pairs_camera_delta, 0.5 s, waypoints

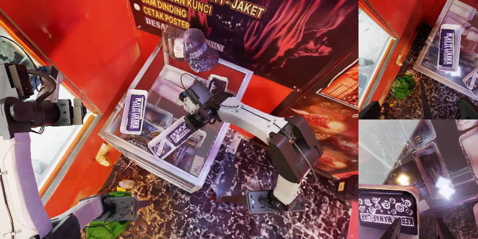R 51 15 855, -30 28 91, 76 -51 41, 43. L -317 -24 601, 0 -9 100, 100 -4 -1, 92. Camera 847, -1 -35 -94

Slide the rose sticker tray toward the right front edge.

R: position x=+0 y=+1 z=+0 rotation rx=-0.4 ry=-0.1 rz=+0.1 grip=-43 | L: position x=+0 y=+0 z=+0
